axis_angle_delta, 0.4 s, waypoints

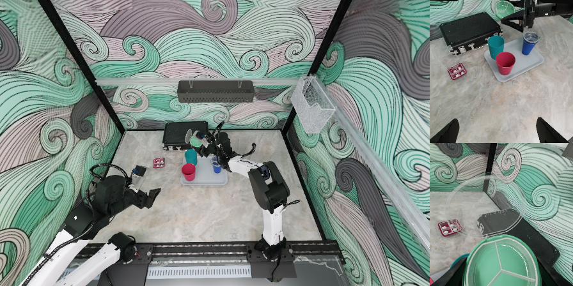R 474 23 205, 60 77 -21, 79 -54 31, 74. L 200 195 249, 71 -38 -59, -47 -88 0, 87. Camera -122 -56 898, 64 -2 -77, -1 -100 1

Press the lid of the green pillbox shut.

right position: -1.1 -0.8 1.1; rotation: 1.00 0.07 0.02 24.0; gripper: 6.4
left position: 0.0 0.0 0.0; rotation: 0.69 -0.14 0.71 0.1; gripper: 8.8
